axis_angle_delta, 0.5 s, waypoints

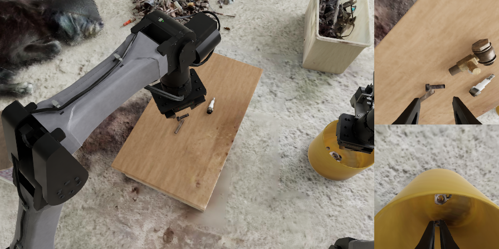R 272 -377 89, 9 -2 -100, -26 -96 -1, 9. L 334 15 158, 7 -6 -100, 42 -90 9, 44. Camera 2 -3 723, 46 1 -89, 0 -100 -1

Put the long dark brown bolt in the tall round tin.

right position: 0.0 0.0 -1.9; rotation: 0.17 0.97 0.17 0.3; gripper: 0.4
left position: -0.4 0.2 -1.5; rotation: 0.82 0.57 0.01 3.3; gripper: 4.4
